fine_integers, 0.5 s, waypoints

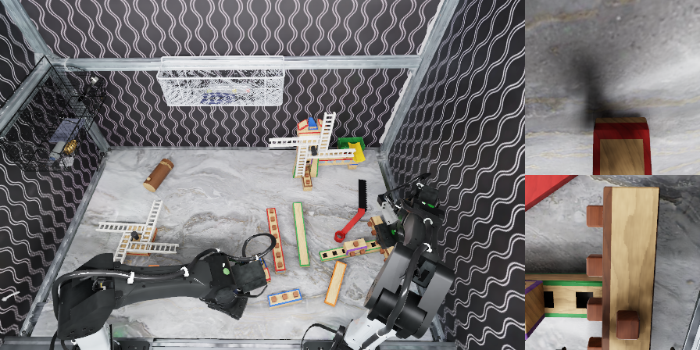R 300 -473 94, 26 -1 -96, 19 -98 7, 57. L 117 -7 44, 0 0 -100, -34 -94 0, 46. Camera -101 -108 914, 62 1 -79, 1 -100 -1
30025,-47266,9405,30569,3151,4059,5652,11706,-673,4406,30902,-5482,67,4571

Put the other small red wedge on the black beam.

30031,-47262,9390,30555,3144,4072,5754,11772,-1097,2585,30913,-5621,-109,4548
